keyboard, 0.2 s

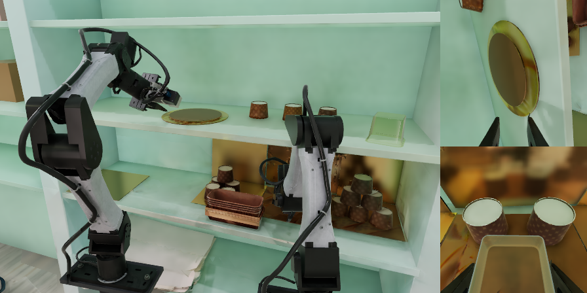R 249 518 928, 32 43 84, 93 1 -36, 75. L -158 186 878, 51 56 65, -35 83 -44, 27. Camera 553, 0 34 94, 100 0 0

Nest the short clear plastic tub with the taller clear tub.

R> a4 r19 s1 i2 x1
